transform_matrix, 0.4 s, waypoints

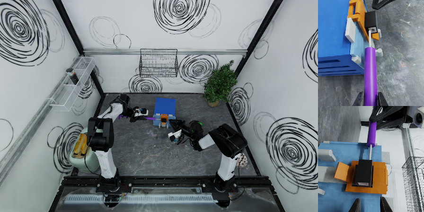R 360 -35 125, 61 79 -6, 2 6 100, 26. L 392 145 128, 9 -74 -66, -97 8 -22, 16. Camera -126 52 888, 64 0 -77, 0 -100 1
right matrix: -0.791 0.022 0.611 0.360 0.612 0.059 0.789 -0.035 -0.019 0.998 -0.061 0.125; gripper: 0.026
left matrix: -0.218 -0.972 0.090 0.392 -0.663 0.080 -0.744 0.145 0.716 -0.222 -0.662 0.128; gripper: 0.016

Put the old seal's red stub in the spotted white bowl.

right matrix: -0.791 0.054 0.609 0.368 0.611 0.071 0.788 -0.025 -0.001 0.996 -0.089 0.115
left matrix: -0.208 -0.975 0.078 0.391 -0.664 0.082 -0.744 0.144 0.719 -0.206 -0.664 0.123; gripper: 0.000
